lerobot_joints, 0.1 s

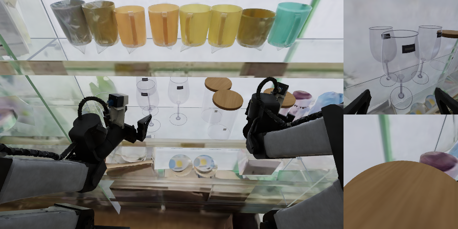R joints 4 85 25 43 42 10, 370 -320 106, 76 -62 -21, -63 -78 1, 89. L joints -9 69 8 55 15 1, 322 135 119, 91 -41 -9, -41 -91 0, 93. Camera -88 0 513, 72 4 -69, 4 -100 -1
{"right_j1.pos": 3.8, "right_j2.pos": 84.5, "right_j3.pos": 25.4, "right_j4.pos": 43.0, "right_j5.pos": 41.8, "right_j6.pos": 10.3, "right_grip.pos": 95, "left_j1.pos": -8.5, "left_j2.pos": 69.0, "left_j3.pos": 8.4, "left_j4.pos": 55.4, "left_j5.pos": 15.4, "left_j6.pos": 1.2, "left_grip.pos": 100}

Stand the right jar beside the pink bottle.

{"right_j1.pos": 3.6, "right_j2.pos": 83.6, "right_j3.pos": 26.0, "right_j4.pos": 44.0, "right_j5.pos": 42.1, "right_j6.pos": 10.3, "right_grip.pos": 82, "left_j1.pos": -8.5, "left_j2.pos": 69.0, "left_j3.pos": 8.4, "left_j4.pos": 55.4, "left_j5.pos": 15.4, "left_j6.pos": 1.2, "left_grip.pos": 100}
